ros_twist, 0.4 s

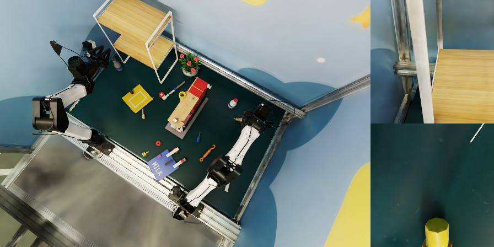R 559 -363 68, 36 -1 -93, -87 -37 -33, 43. L 441 478 211, 99 12 -8, 12 -99 0, 39. Camera 183 -180 1007, 18 11 -98, 53 -84 1

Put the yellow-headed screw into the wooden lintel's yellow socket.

right_twist: {linear: {x: 0.007, y: 0.000, z: -0.033}, angular: {x: -0.01, y: 0.02, z: 0.00}}
right_gripper: {position: 0.043}
left_twist: {linear: {x: 0.000, y: 0.000, z: 0.000}, angular: {x: 0.00, y: 0.00, z: 0.00}}
left_gripper: {position: 0.040}
